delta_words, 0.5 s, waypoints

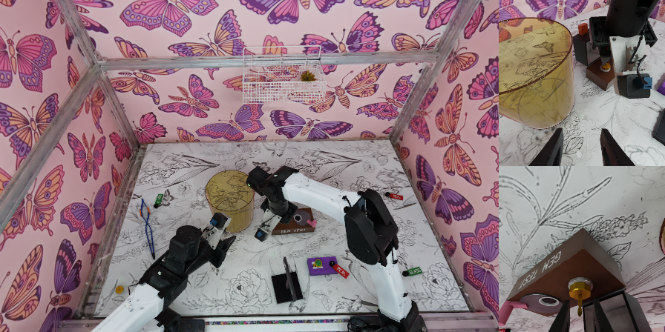R 89 811 448, 13 98 17, -81 0 59, 21. L -77 745 350, 57 47 67, 76 0 -65, 36. Camera 887, -1 77 64, 100 2 0

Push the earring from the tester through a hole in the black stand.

R right 4 down 5 away 3 tipaway 0 open 1 L right 0 tipaway 0 open 1
